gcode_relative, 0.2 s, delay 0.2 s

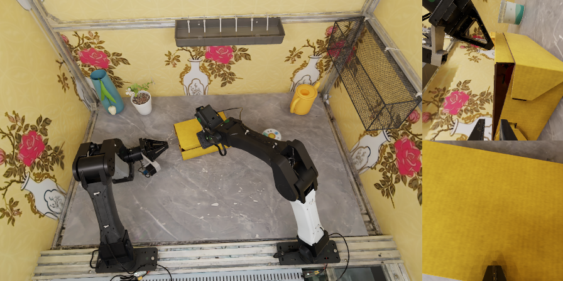R 427 21 109, 50 22 -84, 43 -90 2, 0. L 408 195 89, 30 -95 0, -12 -3 -99, 12. Camera -122 11 919, 55 0 -84, -3 -100 -2

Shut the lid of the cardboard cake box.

T1 G91 G1 X0.2 Y-0.4 Z-3.9
T2 G91 G1 X0.0 Y0.0 Z0.0 A0.0 B0.0 C0.0 S11.6
